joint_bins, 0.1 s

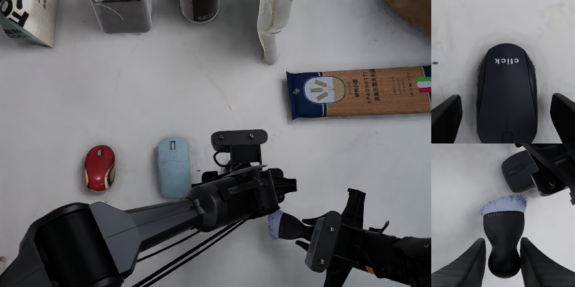R joints 11 73 -9 -94 -30 37, 168 -152 74, 30 57 -76, 95 -28 17, 28. L joints -64 124 -82 20 49 -78, 254 -45 32, 27 4 -96, 8 -100 -2, 77. Camera 20 -10 987, 31 1 -95, 3 -100 0

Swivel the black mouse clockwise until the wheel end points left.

128 128 128 128 128 128 0 128 128 128 128 128 128 154
